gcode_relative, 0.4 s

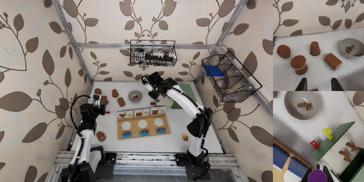R 394 -57 234, 46 13 -88, 71 -65 28, 16. L 325 309 212, 92 -21 -34, -22 -98 0, 35. Camera -124 55 898, 63 1 -77, 1 -100 -1

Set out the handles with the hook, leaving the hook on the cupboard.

T1 G91 G1 X-3.2 Y-41.0 Z-9.1 A-11.0 B4.9 C2.4 S0.0
T2 G91 G1 X0.0 Y0.0 Z0.0 A0.0 B0.0 C0.0 S35.6
